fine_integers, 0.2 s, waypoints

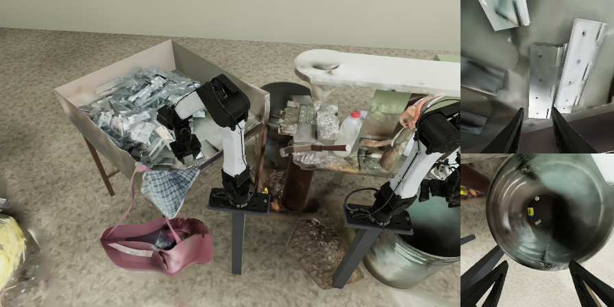R 106 -448 -3, 14 -1 -99, -11 -99 -1, 94. L 155 447 20, 7 -2 -100, 57 -82 6, 44. Camera -635 168 909, 68 10 -72, 15 -99 0
10592,-44751,-263,31289,-1663,2229,9412,15462,44719,2046,29594,9218,979,4392

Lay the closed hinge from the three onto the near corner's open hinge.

10602,-44738,-307,31349,-1687,2394,9437,15518,44527,6383,29566,9137,1027,6024
